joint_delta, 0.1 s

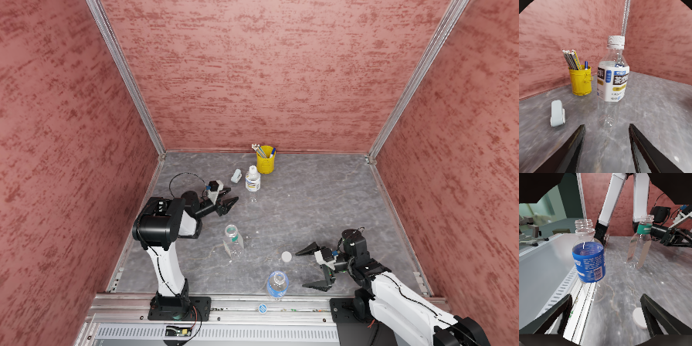R joints 20 47 6 4 -75 -35, 98 -100 126, -12 98 -17, 99 12 -1, 90. L joints -1 113 33 72 51 0, 398 158 108, 59 -80 -8, -80 -60 8, 55. Camera -118 51 875, 64 -1 -77, 1 -100 2

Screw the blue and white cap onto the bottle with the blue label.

R516514462601454540501 L499480498499484504499
